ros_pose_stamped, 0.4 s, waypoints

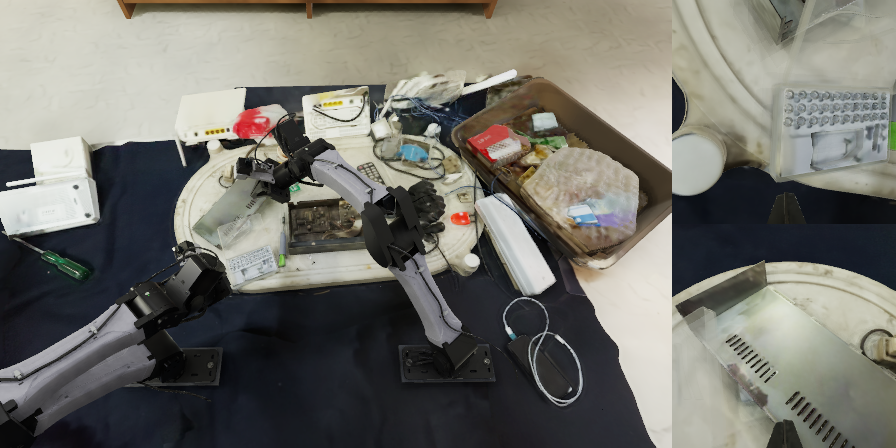R 398 141 102, -9 77 -63, 99 14 3, 0. L 176 206 70, 51 -15 -85, 35 -87 36, 0. Camera -115 -49 916, 46 -1 -89, -1 -100 1
right_pose: {position: {x: 0.3978, y: 0.1415, z: 0.1020}, orientation: {x: -0.589, y: -0.685, z: -0.290, w: 0.315}}
right_gripper: {position: 0.0000}
left_pose: {position: {x: 0.1758, y: 0.2058, z: 0.0701}, orientation: {x: 0.935, y: 0.220, z: 0.241, w: 0.135}}
left_gripper: {position: 0.0000}

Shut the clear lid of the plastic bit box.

right_pose: {position: {x: 0.3892, y: 0.1456, z: 0.1018}, orientation: {x: -0.579, y: -0.689, z: -0.279, w: 0.335}}
left_pose: {position: {x: 0.1781, y: 0.2084, z: 0.0690}, orientation: {x: 0.932, y: 0.225, z: 0.253, w: 0.131}}
